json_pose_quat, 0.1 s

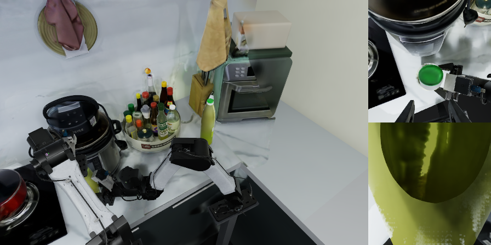R 245 261 129, 46 88 -14, 88 -47 -4, 58. L 219 269 303, 51 -14 -85, -26 -97 0, 44. Camera -370 167 973, 65 -32 -68, -44 -90 0
{"right": {"position": [0.245, 0.261, 0.129], "rotation": [0.352, -0.654, -0.376, -0.554], "gripper": 0.058}, "left": {"position": [0.219, 0.269, 0.303], "rotation": [0.036, 0.954, -0.126, 0.271], "gripper": 0.044}}

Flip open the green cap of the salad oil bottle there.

{"right": {"rotation": [0.352, -0.653, -0.377, -0.554], "gripper": 0.018}, "left": {"position": [0.221, 0.269, 0.301], "rotation": [0.038, 0.952, -0.127, 0.275]}}
